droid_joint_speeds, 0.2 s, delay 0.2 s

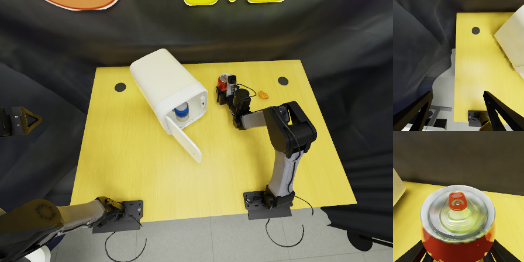R joints 13 127 58 54 -1 -1, 540 -181 52, 94 22 -26, 23 -97 0, 65. L joints 40 89 111 -89 18 36, 272 474 311, 48 2 -88, 2 -100 -2, 92. Camera 58 7 717, 35 -5 -94, -7 -100 3

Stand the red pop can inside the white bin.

[0.26, -0.57, -0.77, 0.35, 0.20, -0.01, 0.46, 0.00, 0.00, 0.00, 0.00, 0.00, 0.00, 0.00]
